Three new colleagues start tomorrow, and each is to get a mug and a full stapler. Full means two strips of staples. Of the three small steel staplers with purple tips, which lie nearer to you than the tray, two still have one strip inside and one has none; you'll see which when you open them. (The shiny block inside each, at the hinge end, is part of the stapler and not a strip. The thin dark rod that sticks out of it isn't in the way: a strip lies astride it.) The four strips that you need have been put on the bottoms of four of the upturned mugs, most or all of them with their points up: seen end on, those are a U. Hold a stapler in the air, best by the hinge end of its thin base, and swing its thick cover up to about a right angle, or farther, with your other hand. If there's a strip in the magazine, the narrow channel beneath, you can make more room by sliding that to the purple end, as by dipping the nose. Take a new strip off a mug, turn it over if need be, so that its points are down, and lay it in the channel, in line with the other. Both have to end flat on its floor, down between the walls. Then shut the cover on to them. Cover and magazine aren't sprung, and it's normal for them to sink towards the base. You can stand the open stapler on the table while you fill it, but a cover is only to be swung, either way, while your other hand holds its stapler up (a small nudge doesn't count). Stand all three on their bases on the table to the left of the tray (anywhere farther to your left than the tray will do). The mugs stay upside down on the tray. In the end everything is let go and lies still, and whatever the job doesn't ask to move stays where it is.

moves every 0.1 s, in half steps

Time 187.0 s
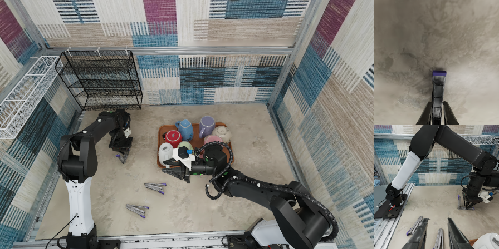C551 R478668334400509505505502600028 L422722381502600494600498494016

L499454502511500499500
L499456502511500499500
L500462506511500499500
L501470504509500499500
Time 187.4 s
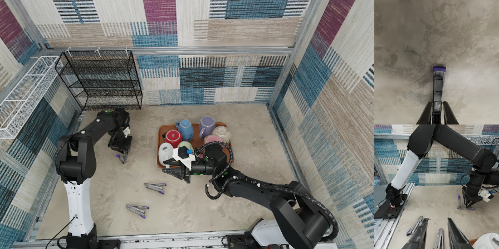C551 R478668334400509505505502600028 L422720381502600495600498494016

L501474504507500498500
L500472506509500499500
L502472507509500499500
L502480505506500500500
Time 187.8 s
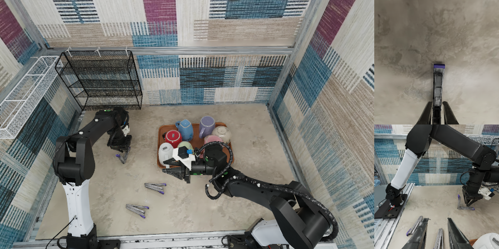C551 R478668334400509505505502600028 L422716381502600498600498494016

L501492504
hold
L497506501
L499506502
L500506500
L500506500
L500506500
L500506500
L500504500
L500504500
L500504500
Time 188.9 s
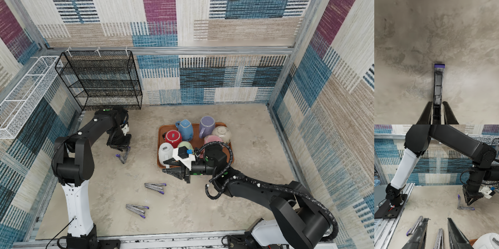C551 R478668334400509505505502600028 L422715382502600500600498494016

L499476491498502499520
L499448485496504501520
L501402496511506499511
L502362511527510496500
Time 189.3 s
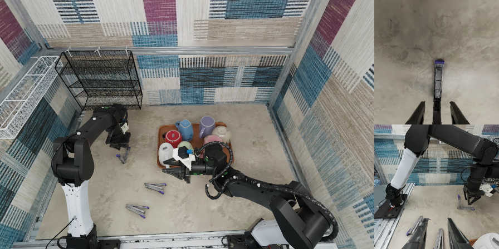C551 R478668334400509505505502600028 L422710382502600500600498494035

L500368487542510495500
L498382463553510495500
L496426439556508496500
L497456448561506496500
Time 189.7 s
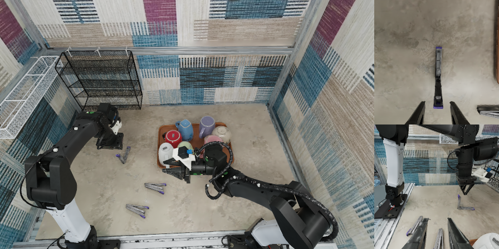C551 R478668334400509505505502600028 L421695371504598520600498491035

L498478468565504495500
L501482479570504494500
L503482492574504494500
L504480501576504495500
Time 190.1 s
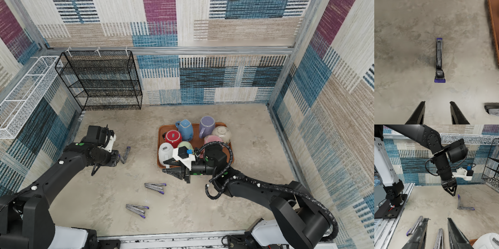C551 R478668334400509505505502600028 L419698359506590543600498491035

L507488517578504495500
L507494528578504495500
L510504546578504495500
L511506561580504494500
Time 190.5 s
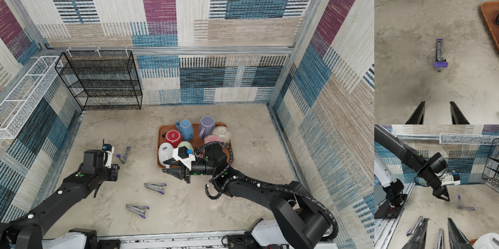C551 R478668334400509505505502600028 L419707355507576564600498491035

L511502572580504494500
L512490574578504495500
L512470574576504495500
L512440570569504496500
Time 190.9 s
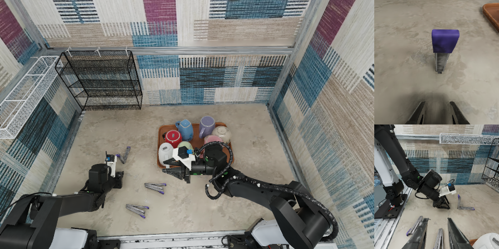C551 R478668334400509505505502600028 L419720358509564576600498490035

L510432563560504497500
L510432556554504497500
L507454541542504500500
L507468528534504501500
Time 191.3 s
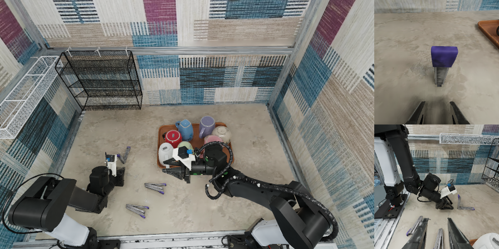C551 R478668334400509505505502600028 L420719362509553584599498490035

L506464525532504500500
L506462525532504500500
L507468523530504500500
L505472521527504501500
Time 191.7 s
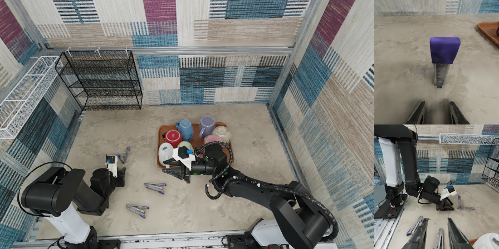C551 R478668334400509505505502600028 L420721363510548587599498490035

L505466521525504500500
L506466515521504501500
L505468510516504501500
L505468510516504501500
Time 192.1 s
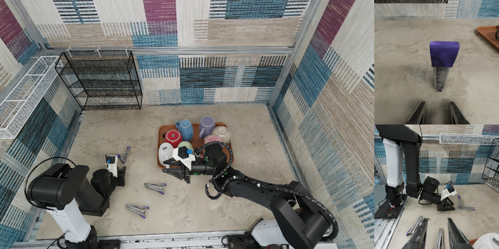C551 R478668334400509505505502600028 L420720364510545589599499490035

L505470510516504501500
L505470510516504501500
L505474510515504501500
L504478508510504501500
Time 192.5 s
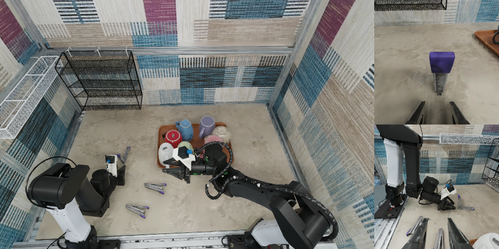C551 R478668334400509505505502600028 L420718365510542590599500489035

L504486506506502500500
L503494503
L502496501
L502498501
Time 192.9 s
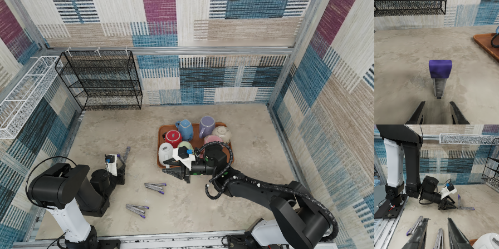C551 R478668334400509505505502600028 L420717366510539591599500489035

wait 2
L503506510
L506510519
L509514530
L508516539498500499500
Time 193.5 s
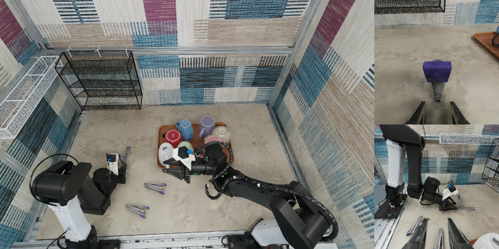C551 R478668334400509505505502600028 L421718368511540591599500488035

L506514538
L504514537
L503516522
L501512511
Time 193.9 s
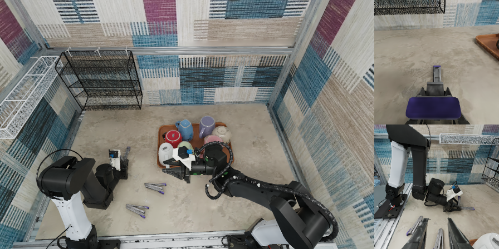C551 R478668334400509505505502600028 L422719373511539592599500488035

L501510503496500499465
L501510503496500499465
L499510502496500499485
L499510502496500499485
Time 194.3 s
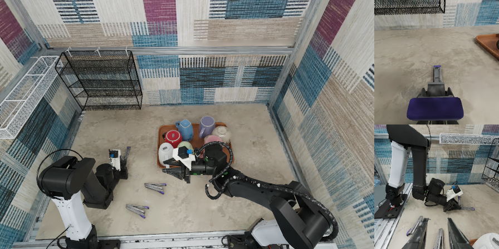C551 R478668334400509505505502600028 L422719373511539592599500488015

L499510502496500499485
L500508500
L499508497
L501508490489502501490
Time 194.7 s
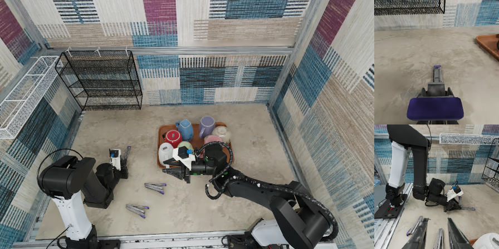C551 R478668334400509505505502600028 L422719374511539592599500488015

L504508482481504500490
L521484471482516498490
L536462464484526497490
L533464467491526497490
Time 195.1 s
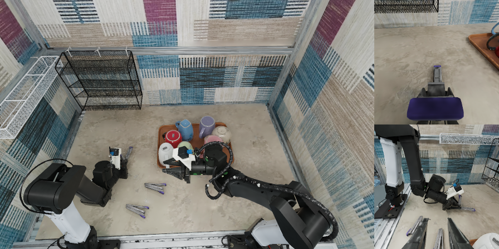C551 R478668334400509505505502600028 L424716372516544589598498483015

L543464460497534497490
L552476448496544499490
L559472438499552497490
L561458441503556497490
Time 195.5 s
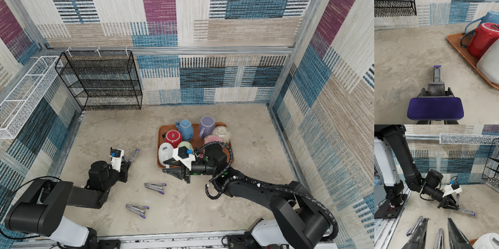C551 R478668334400509505505502600028 L433710365536544582592494462015

L563458439503558497490
L565462436501558498490
L563466433501558498490
L563464433501558498490
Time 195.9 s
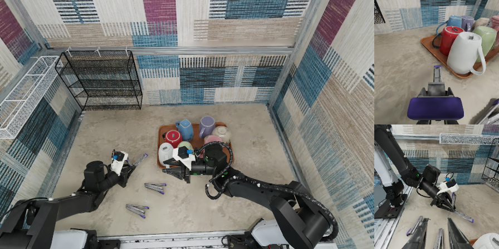C551 R478668334400509505505502600028 L442705356557544570579492440015

L562458437503560497490
L563450441506560496490
L563448441506560496490
L564450437506560496490
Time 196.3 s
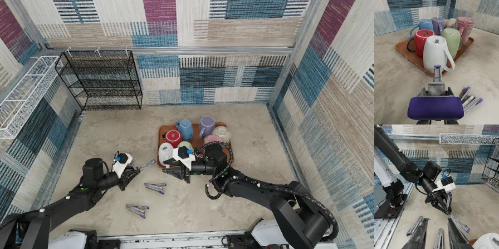C551 R478668334400509505505502600028 L450699348574542553561491421015

R480502497500494500500 L565450436506560496490
R458504494501490498500 L565448436508560496490
R459502496501490498500 L547460451508544496490
R452500498501490498500 L541460455510540497490
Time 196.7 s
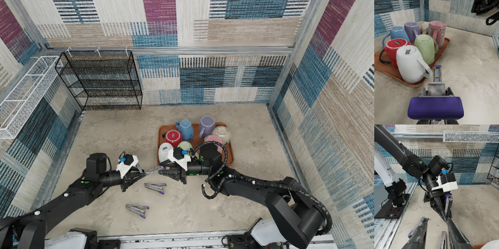C551 R474669333400509501501502600028 L458694341584542534541491409015

R458498500502492501500 L538462458510538497490
R454500499501490498500 L539456461510538495490
R466502501501492498500 L529462472510530495490
R478498503 L524470472508526496490
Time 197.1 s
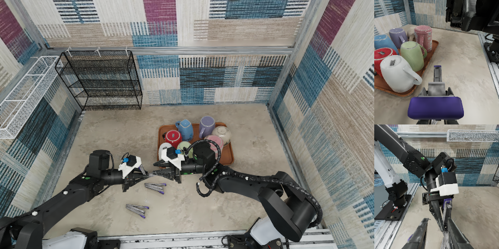C551 R469668332401510497497502600028 L462690337588541524528494404015

R486500504 L524476472506524496490
R489504502 L526474475506524496490
R489504502 L523474476506522494490
R489504502 L520474479506520494490
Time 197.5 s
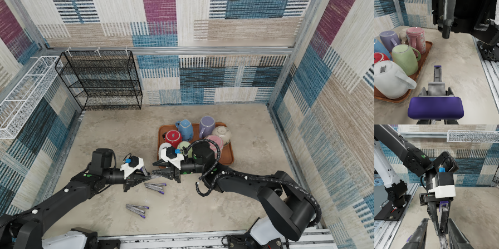C551 R469668333401510497497502600028 L465689335590541517521495402015

R491502501 L520472479506520494490
R496502501 L522472480506522494490
L517474482506518496490
L512478483504514495490
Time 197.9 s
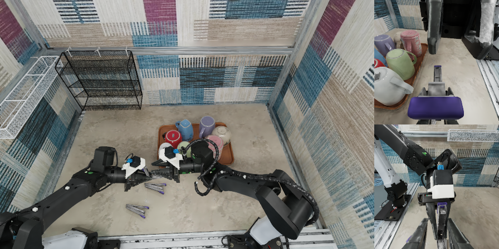C551 R468669333401510496496502600028 L466687334590541513515497401015

L510482484504510495490
L509482486502510494490
L508482488505510493490
L506482487505508493490
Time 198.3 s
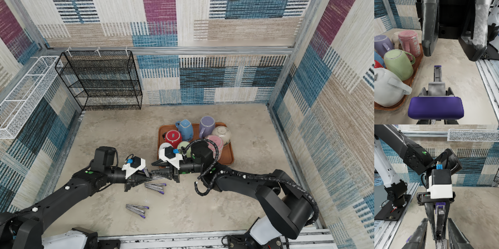C551 R468669333401510496496502600028 L467687333591540511513497401015

L506484489504508495490
L505486493503504497490
L503488497
L501492498
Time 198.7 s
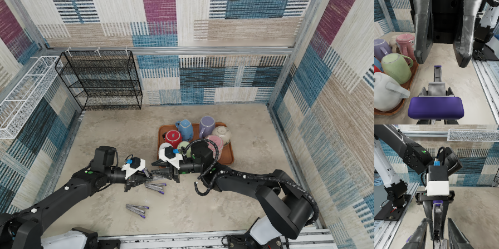C551 R468669333401510496496502600028 L467685332592539509511498401015

hold
hold
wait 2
R487502500500498500500
R475504498500496500500
